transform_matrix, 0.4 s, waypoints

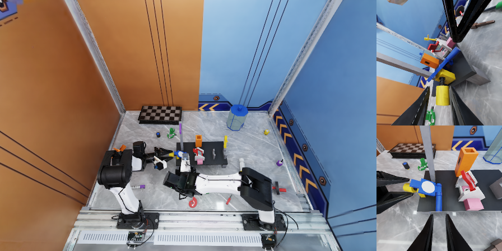R 245 75 104, 85 2 -53, 3 -100 0, 22. L 319 165 92, 26 -96 -13, -53 -2 -85, 37. Camera -131 52 897, 64 1 -77, 1 -100 -1
right matrix: 0.532 0.027 0.846 0.245 0.016 -1.000 0.022 0.075 0.846 0.002 -0.533 0.104; gripper: 0.022
left matrix: -0.810 -0.525 0.260 0.319 -0.292 -0.024 -0.956 0.165 0.509 -0.851 -0.133 0.092; gripper: 0.037

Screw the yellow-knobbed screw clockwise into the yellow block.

right matrix: 0.536 0.034 0.843 0.245 0.023 -0.999 0.026 0.075 0.844 0.005 -0.537 0.103; gripper: 0.021
left matrix: -0.585 -0.790 0.186 0.317 -0.268 -0.028 -0.963 0.163 0.765 -0.613 -0.195 0.088; gripper: 0.036
